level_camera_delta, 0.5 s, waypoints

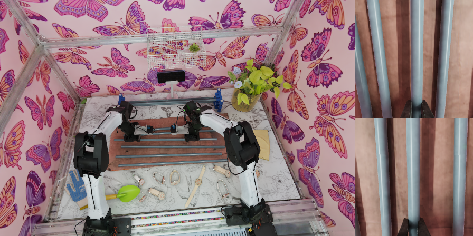R 40 910 488, -30 96 -2, 0 2 100, 12. L -220 908 486, 28 96 -1, 1 -1 -100, 12. Camera 943, -1 83 56, 100 1 0

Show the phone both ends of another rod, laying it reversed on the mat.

R518403474499500501488 L516403474499500500488
